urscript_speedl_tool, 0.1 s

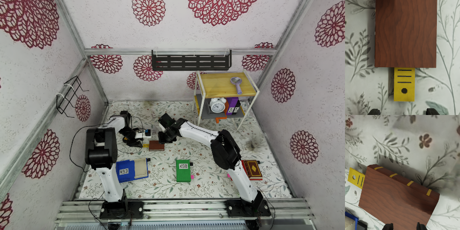R -64 820 472, -43 89 12, 87 38 32, 26. L -194 832 471, 42 91 1, 2 0 -100, 42. Camera 880, 0 77 64, 100 0 0

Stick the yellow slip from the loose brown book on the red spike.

speedl(in_tool([0.000, 0.000, 0.000, 0.00, 0.00, 0.00]), a=5) # right
rq_move(192) # right
speedl(in_tool([0.000, 0.000, 0.000, 0.00, 0.00, 0.00]), a=5) # left
rq_move(138) # left
